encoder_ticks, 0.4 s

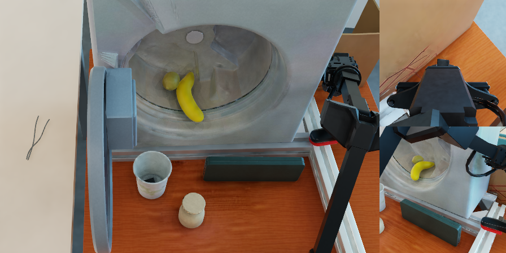R joints -19 40 -12 -13 35 25, 463 -179 55, 39 -27 -88, -58 -82 -1, 18. Camera -207 247 842, 58 -10 -81, -6 -99 9
1835,2501,1910,1899,2441,2334,18

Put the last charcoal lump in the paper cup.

1817,2438,1967,1938,2452,2241,3
